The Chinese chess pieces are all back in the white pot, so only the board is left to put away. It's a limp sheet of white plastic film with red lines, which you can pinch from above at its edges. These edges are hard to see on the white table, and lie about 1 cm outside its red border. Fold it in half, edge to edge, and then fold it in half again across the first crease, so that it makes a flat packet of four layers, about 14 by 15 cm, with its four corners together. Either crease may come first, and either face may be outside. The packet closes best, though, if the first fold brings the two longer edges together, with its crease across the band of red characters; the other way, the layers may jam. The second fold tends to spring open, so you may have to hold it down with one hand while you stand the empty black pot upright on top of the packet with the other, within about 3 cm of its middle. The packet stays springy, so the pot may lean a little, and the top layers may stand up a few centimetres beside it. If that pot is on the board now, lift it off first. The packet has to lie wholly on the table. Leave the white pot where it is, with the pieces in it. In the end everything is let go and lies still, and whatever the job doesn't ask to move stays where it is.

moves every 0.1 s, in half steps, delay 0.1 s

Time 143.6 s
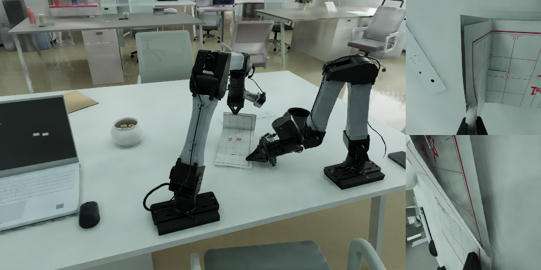C532 R540659458419555521553583485000 L532632502505596528483529406009

R503508495 L491438468516496497493
R505508496 L491444474514496498493
R505508496 L491450474514496498493
R505508496 L491450471514498498493
R505508496 L491446471514498498493
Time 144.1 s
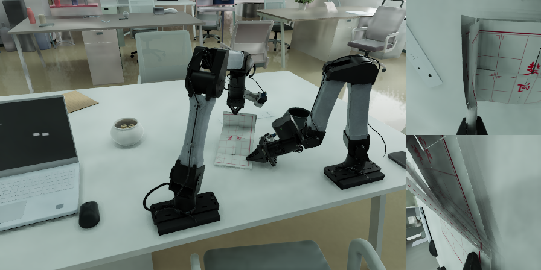C532 R540659458419555521553583485000 L531629496504595530483531406009

R503508495 L492442475514498498493
R503508495 L492444475514498498493
R503508495 L491448474513498497493
R505508496 L491452476512498498493
R505508496 L493452482512496498493
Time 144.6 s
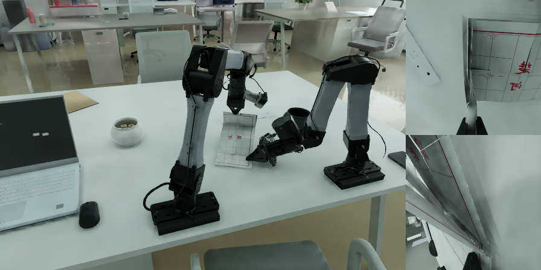C532 R540659458419555521553583485000 L530627493505595532483532407009

R505508496 L494454487512498498493
R505508496 L493456488512498498493
R505508496 L493456488512498498493
R505508496 L493456488512498498493
R505508496 L495458491512498498493
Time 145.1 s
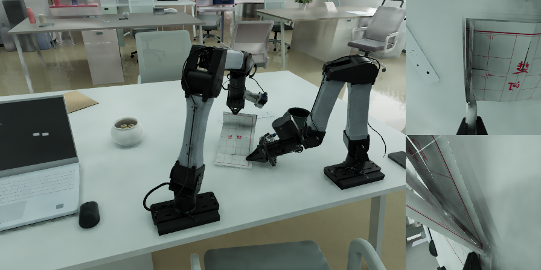C532 R540659458419555521553583485000 L530626492505594533483533407009

R505508496 L496470495507498499493
R505508496 L496488498
R505508496
R503508495 L499504498
R503508495 L499504498
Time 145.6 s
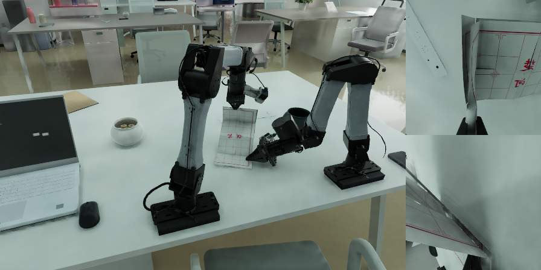C532 R540659458419555521553583485000 L530621491505592538484538409009

R503508495 L499504498
R505508496
R505508496
R505508496
R505508496 L505510530497500500493
R503508495 L511516559496500501493
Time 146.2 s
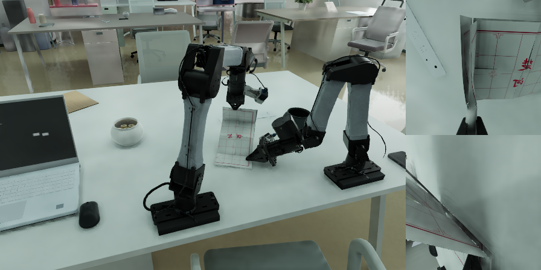C532 R540659458419555521553583485000 L529621491505593537484537409009

R503508495 L513520568
R503508495 L509534573493502501493
R505508496 L504542570490502501493
R505508496 L507536564492502499493
R505508496 L508548559490502498493
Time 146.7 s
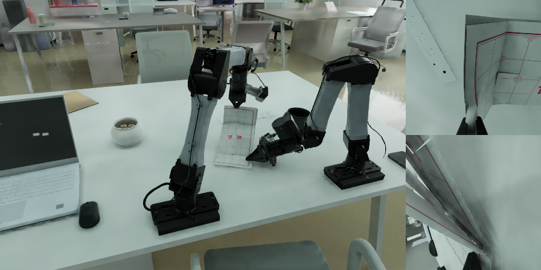C532 R540659458419555521553583485000 L532625504503594535485535408009

R505508496 L507558555489504499493
R505508496 L507554549490504498493
R503508495 L506566547490504498493
R503508495 L505574543490504498493
R505508496 L506564542493504495493
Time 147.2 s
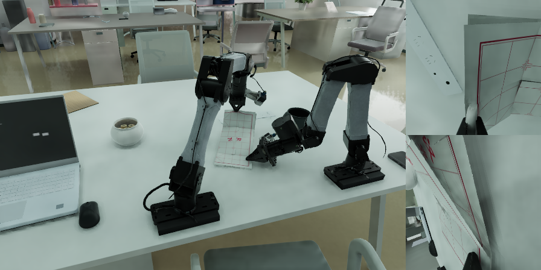C532 R540659458419555521553583485000 L534636514502595531484530406009

R505508496 L505570537492502496493
R505508496 L504570533491502495493
R503508495 L505570530491502495493
R505508496 L502572524489502496493
R503508495 L502570521489502496493
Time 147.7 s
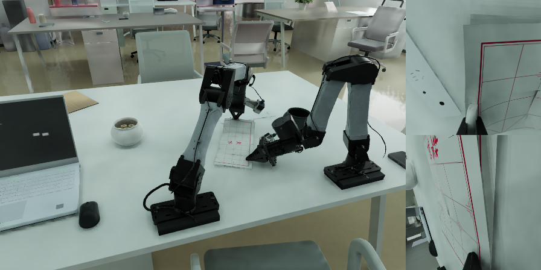C532 R540659458419555521553583485000 L535649519501597525483524404009

R505508496 L502566521489502496493
R503508495 L501548517491502495514
R505508496 L500530513495502494507
R503508495 L499516508496500493505
R505508496 L498510504498500494500
